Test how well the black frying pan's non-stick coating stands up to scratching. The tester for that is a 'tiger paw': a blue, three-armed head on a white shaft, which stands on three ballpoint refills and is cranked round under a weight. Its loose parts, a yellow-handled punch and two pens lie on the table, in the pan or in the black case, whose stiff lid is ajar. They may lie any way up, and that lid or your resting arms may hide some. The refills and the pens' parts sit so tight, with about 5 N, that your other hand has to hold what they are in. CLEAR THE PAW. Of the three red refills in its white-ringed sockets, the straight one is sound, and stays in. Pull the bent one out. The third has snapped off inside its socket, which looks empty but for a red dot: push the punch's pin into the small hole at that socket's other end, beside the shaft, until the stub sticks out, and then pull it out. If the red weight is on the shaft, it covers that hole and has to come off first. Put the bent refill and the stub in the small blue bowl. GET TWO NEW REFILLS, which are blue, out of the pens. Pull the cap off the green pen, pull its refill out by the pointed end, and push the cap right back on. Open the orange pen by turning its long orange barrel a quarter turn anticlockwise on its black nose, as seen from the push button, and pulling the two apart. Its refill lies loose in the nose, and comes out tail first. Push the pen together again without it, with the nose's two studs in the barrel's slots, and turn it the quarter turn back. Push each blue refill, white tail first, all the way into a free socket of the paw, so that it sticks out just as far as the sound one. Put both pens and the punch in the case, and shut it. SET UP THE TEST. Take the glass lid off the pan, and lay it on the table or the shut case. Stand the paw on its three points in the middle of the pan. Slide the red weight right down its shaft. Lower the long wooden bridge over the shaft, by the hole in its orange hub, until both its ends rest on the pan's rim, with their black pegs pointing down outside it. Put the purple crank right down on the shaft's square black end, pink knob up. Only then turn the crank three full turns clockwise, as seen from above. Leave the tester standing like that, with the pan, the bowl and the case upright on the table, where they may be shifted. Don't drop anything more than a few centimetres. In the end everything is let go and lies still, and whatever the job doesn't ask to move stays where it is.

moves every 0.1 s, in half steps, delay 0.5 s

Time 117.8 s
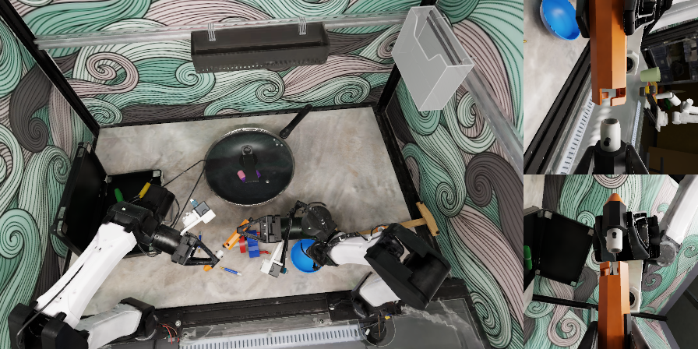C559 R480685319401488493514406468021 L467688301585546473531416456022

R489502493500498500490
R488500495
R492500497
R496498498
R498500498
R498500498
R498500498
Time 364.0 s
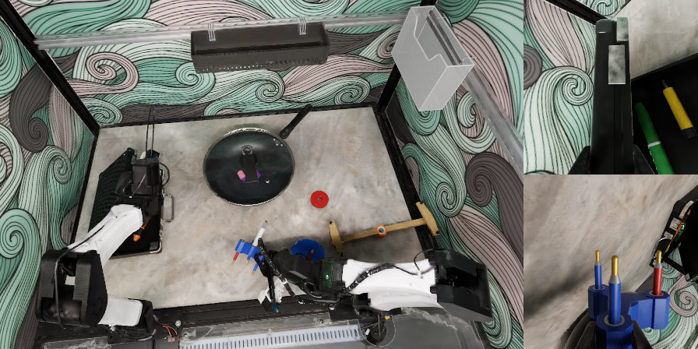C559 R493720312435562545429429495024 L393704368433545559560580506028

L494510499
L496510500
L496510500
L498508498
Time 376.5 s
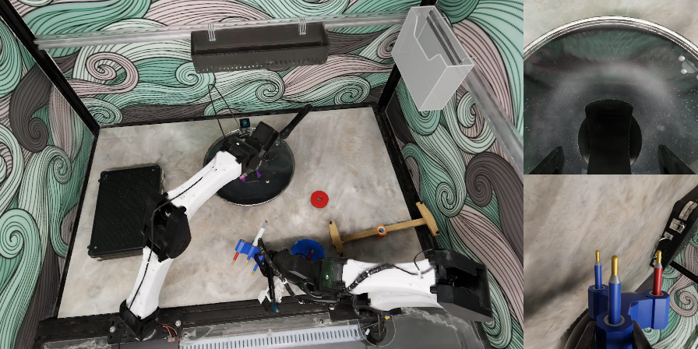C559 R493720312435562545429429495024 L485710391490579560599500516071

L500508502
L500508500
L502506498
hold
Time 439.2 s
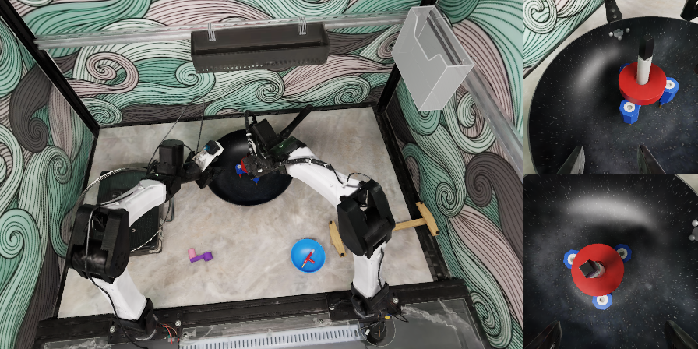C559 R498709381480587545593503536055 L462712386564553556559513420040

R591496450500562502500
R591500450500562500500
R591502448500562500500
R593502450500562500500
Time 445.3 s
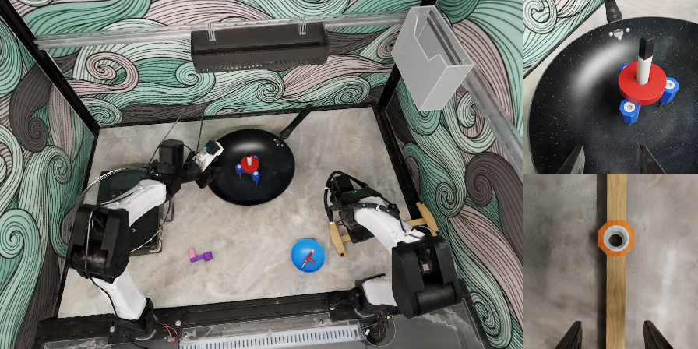C559 R572731335538592509521501402046 L462712386564553556559513420040

R514526501502496496500
R512520499
R512520497
R512520497
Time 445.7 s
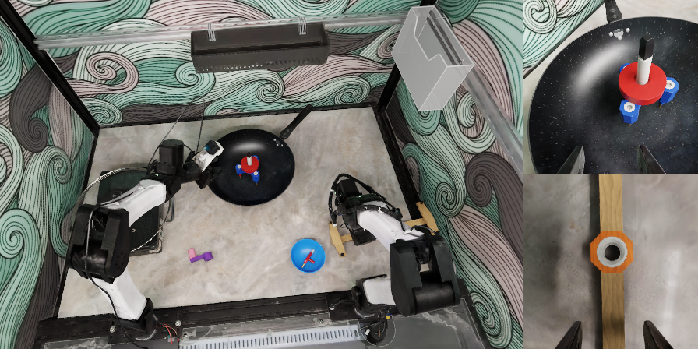C559 R576737335539592510519502402046 L462712386564553556559513420040

R515524493
R511522493496496496500
R509516493
R507510493
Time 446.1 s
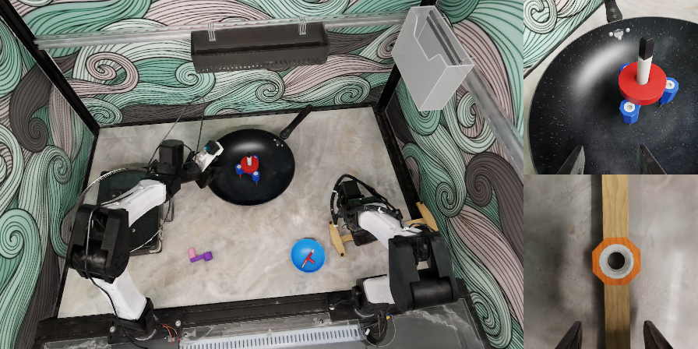C559 R576739336539591511519504402046 L462712386564553556559513420040

R505508490
R505508488
R505508488
R505506490
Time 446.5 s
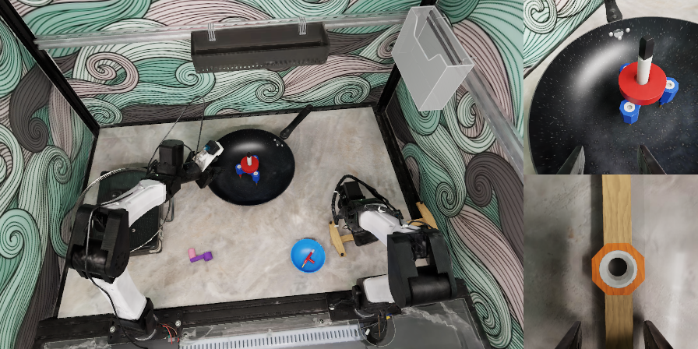C559 R577741336540591511519504402046 L462712386564553556559513420040

R502504496
hold
hold
hold
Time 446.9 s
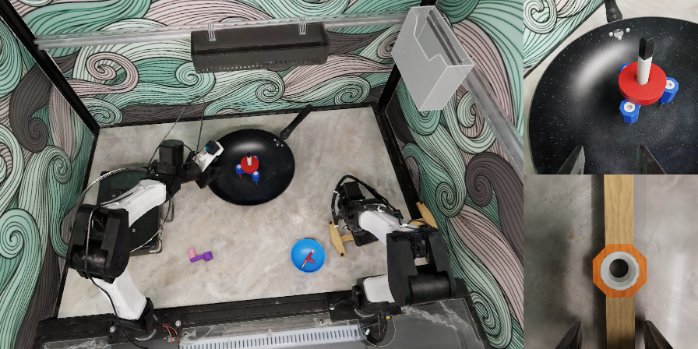C559 R578742336540591511520503402046 L462712386564553556559513420040

R500500500500500500460
R500500500500500500460
R500500500500500500476
R500500500500500502484
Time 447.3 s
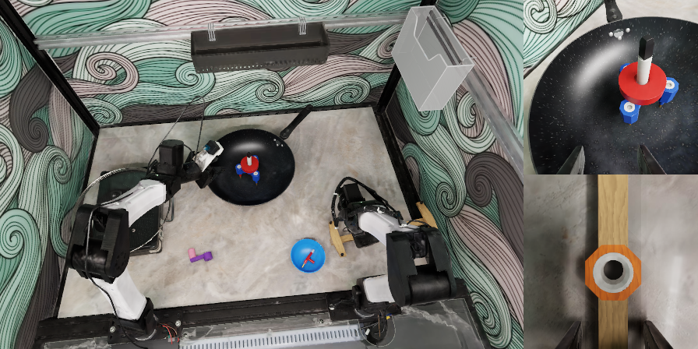C559 R578742335541591511521502402046 L462712386564553556559513420040

R500500500500500502484
R500500500500500502484
hold
hold
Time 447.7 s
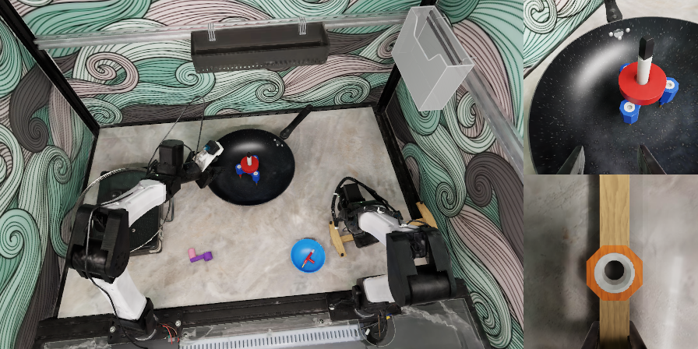C559 R578742335541591511521503402018 L462712386564553556559513420040

hold
hold
R498488500 L503496494504502498505
R498476500 L505492486508506499505
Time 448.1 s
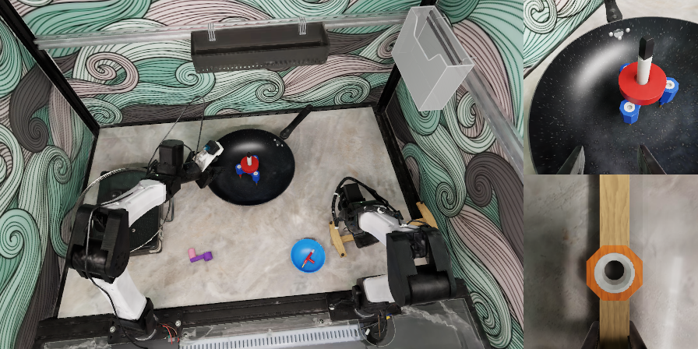C559 R578742335541591511521502402018 L462712386564553556559513420040

R492452497502498504490 L511480467518512496500
R486428499503494508490 L517470445527520492500
R468418497506488519490 L524450432537526491500
R455422488504480528490 L530426432547530488500
R444434475501474536490 L534418431553532487500
R436442470498470542490 L536422427555534487500
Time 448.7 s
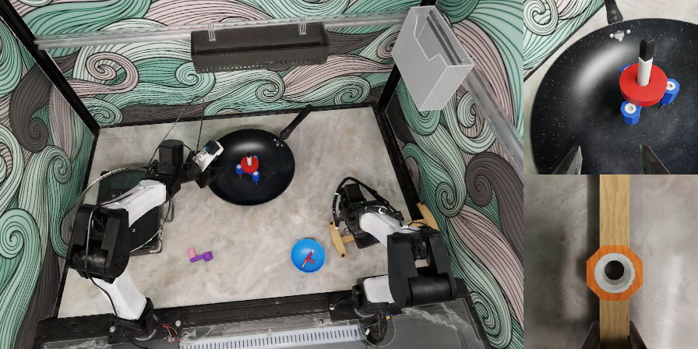C559 R578739334540591511521503402018 L462713384565552556558515420044

R430442472500468544490 L535428425553534487500
R426440474502466546490 L535428425553534487500
R426436476504466549490 L533426423553534487500
R424434477504466549490 L533426421555534487500
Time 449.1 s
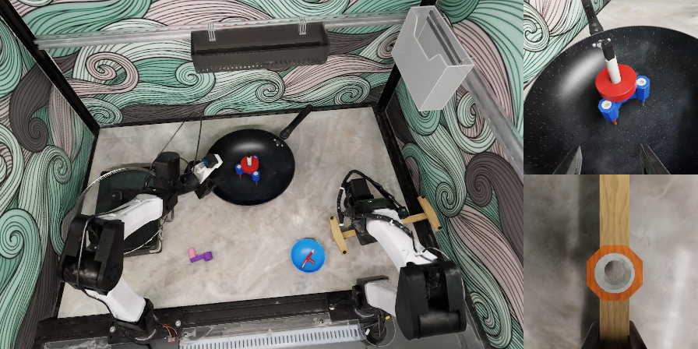C559 R574729334529594518526511404018 L464709375572541556550524417044

R422432477506464549490 L531428418555534487500
R420432477506464549490 L529430416553534489500
R422430477508464551490 L529432414553532489500
R422428477510464551490 L527432414553532489500
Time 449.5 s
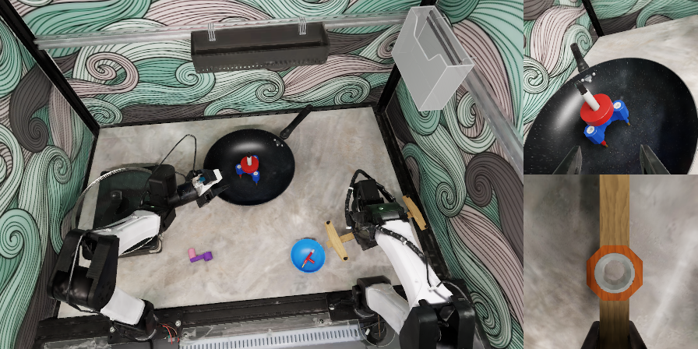C559 R564720328503598522538519409018 L469701363583523550538541418044

R420426477512464551490 L528438412551532488500
R418424477511462553490 L523440414549532488500
R418420477511464553490 L524442412549530488500
R418418479513464553490 L522442412549530488500
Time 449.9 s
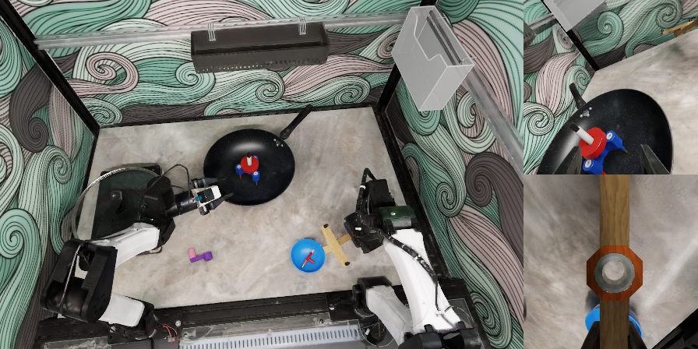C559 R556712325482596522544528415018 L473694354590510542530556423044

R418416477513464555490 L522444410549530488500
R418414475515464556490 L520446411549530488500
R418410475515464558490 L517450415547528488500
R418408475515464558490 L517454417545526488500
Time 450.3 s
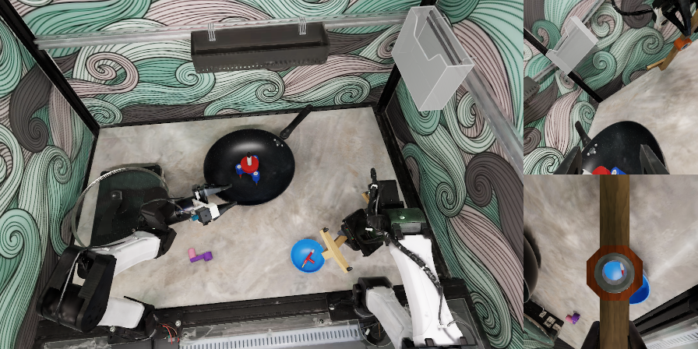C559 R547704321459589520548540422018 L478686343596497528522571433044

R418406475517464560490 L510464433535520491500
R416404473517462560490 L507474446527514492500
R418402473517464560490 L499486468514508495500
R420398473519464562490 L498494478506504499500
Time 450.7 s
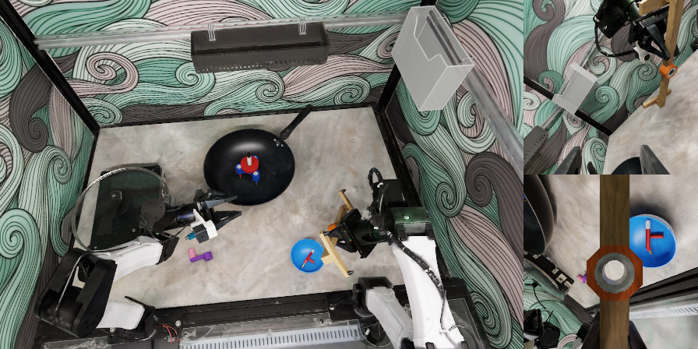C559 R536695317436575514548554431018 L482678330599486508516585450044

R422394477519466562490 L497500488
R424394475517466564490 L497504490
R426396476515466563490 L499504492
R428398474513466563490 L499504492
